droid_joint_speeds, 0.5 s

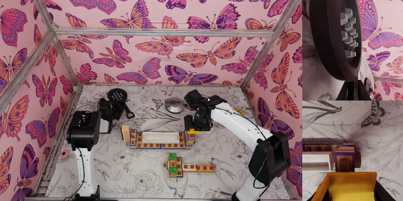R joints 28 100 86 -66 6 29, 322 -146 140, 18 0 -98, 0 -100 0, 65. L joints -2 127 59 46 22 -68, 542 231 48, 86 -39 -33, 19 -36 91, 16. Camera -116 71 879, 64 -1 -77, 0 -100 1

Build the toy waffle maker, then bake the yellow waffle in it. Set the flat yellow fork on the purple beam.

[0.00, 0.00, 0.00, 0.00, 0.00, 0.00, 0.46, 0.00, 0.00, 0.00, 0.00, 0.00, -0.01, 0.56]
